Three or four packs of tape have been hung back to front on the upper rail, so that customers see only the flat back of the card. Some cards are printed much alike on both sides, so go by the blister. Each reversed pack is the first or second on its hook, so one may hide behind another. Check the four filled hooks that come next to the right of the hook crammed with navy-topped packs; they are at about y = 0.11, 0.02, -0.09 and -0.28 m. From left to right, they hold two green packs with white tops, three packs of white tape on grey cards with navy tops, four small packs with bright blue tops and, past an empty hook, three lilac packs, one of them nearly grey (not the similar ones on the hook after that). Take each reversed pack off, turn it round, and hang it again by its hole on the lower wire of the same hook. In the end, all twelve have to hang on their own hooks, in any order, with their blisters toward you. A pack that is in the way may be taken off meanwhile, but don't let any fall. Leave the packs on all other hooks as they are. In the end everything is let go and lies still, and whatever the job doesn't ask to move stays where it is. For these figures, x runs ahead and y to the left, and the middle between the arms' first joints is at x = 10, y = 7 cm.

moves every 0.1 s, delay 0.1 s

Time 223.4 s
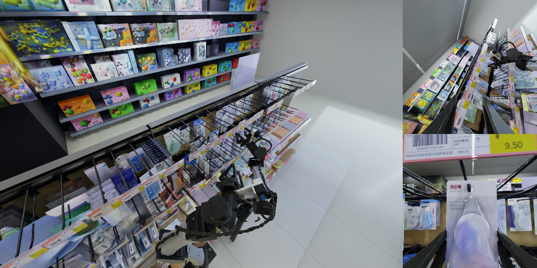C540 R557647436443449564574502567075 L529611333530487595552585495045

R499498501
R500497500
R500498500
R500498499
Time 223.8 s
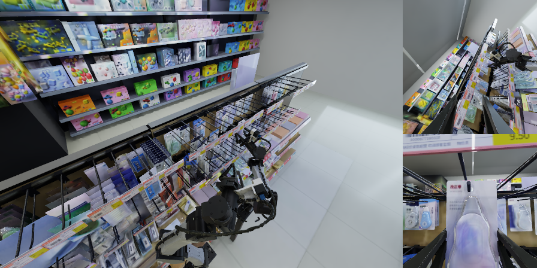C540 R557647436443449565575501567075 L529611333530487595552585495045

R500498499
R500498499
R500498499
R500498499
R500498499
R500498499
R500498499
R500498499
R497499502
R494501506
R492502508
R491503509
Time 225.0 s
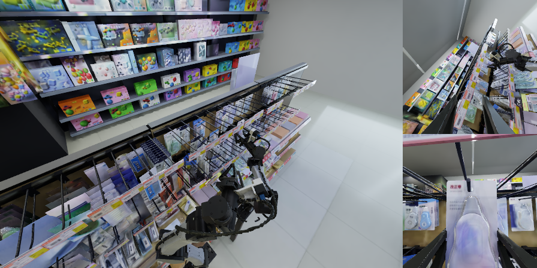C540 R555648438443449565574503567075 L529611333530487595552585495045

R491501509
R490500511502502499490
R490501512502502499490
R490501513
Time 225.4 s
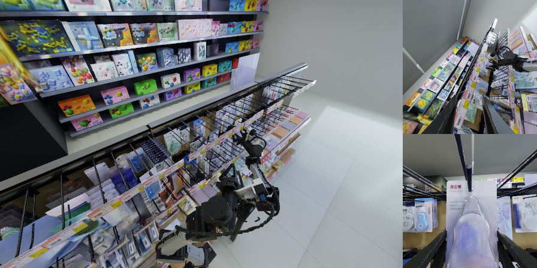C540 R551648442443449565574503567075 L529611333530487595552585495045

R492502510
R494502508
R497502504502501498517
R499500501502500498517
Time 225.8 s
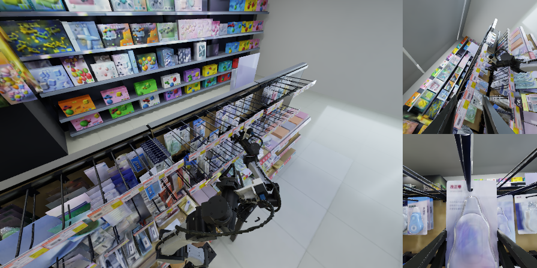C540 R549649445444449565575503566075 L529611333530487595552585495045

R499501499502500498515
R499502499
R499504500
R499504500
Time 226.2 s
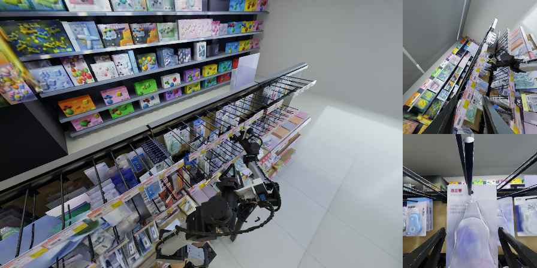C540 R549648445445448565575502566089 L529611333530487595552585495045

R502508496
R506512492
R510516486
R512519482
R518519472498496498500
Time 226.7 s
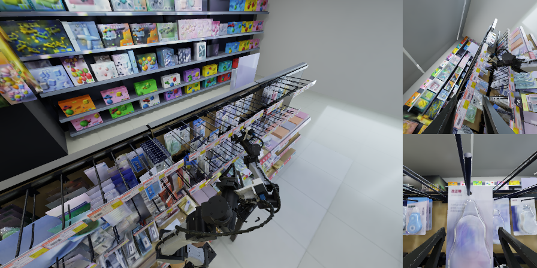C540 R553649442447447566577501563089 L529611333530487595552585495045

R523518464498495498500
R520516467497494498500
R510514473497492498500
R499515486496491498500
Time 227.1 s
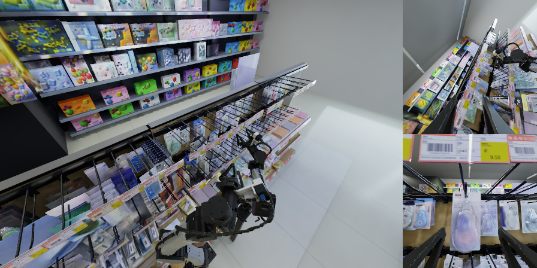C540 R562648432448444565579498561089 L529611333530487595552585495045

R496518496494492498500
R494518500493494499500
R496517502494495499500
R497517502494496499500
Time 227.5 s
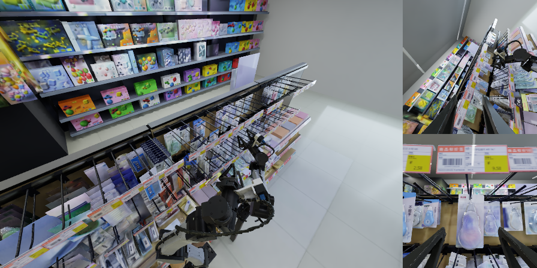C540 R562649430446444563577498564089 L529611333530487595552585495045

R497518503494496498500
R497518503494497498500
R497518504494497498500
R498517504494497498500
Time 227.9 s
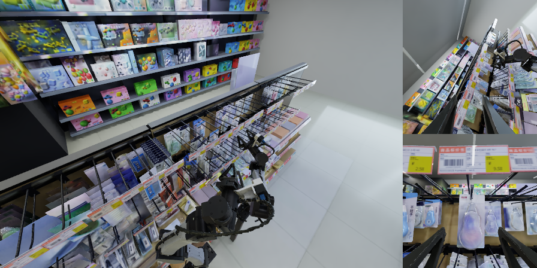C540 R562649430445444563576498565089 L529611333530487595552585495045

R498517504494497498500
R498517504494497499500
R498517504494498499500
R498517504494498499500
R498517504494498499500
R499517505494498499500
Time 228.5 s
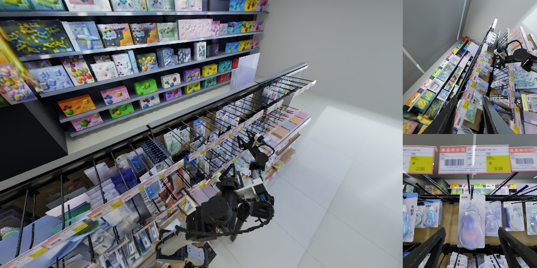C540 R562649429445444563576498565089 L529611333530487595552585495045

R499518505494498499500
R498515504495498499500
R498513503496498499500
R498512503496498498500
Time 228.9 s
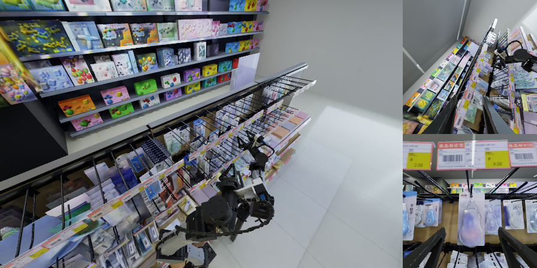C540 R562650430445445563576499565089 L529611333530487595552585495045

R498512503496498498500
R498512503496498498500
R498511503496498499500
R498511503496498499500
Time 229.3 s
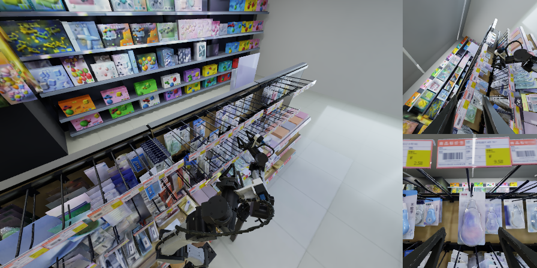C540 R561650430445446563576499565089 L529611333530487595552585495045

done
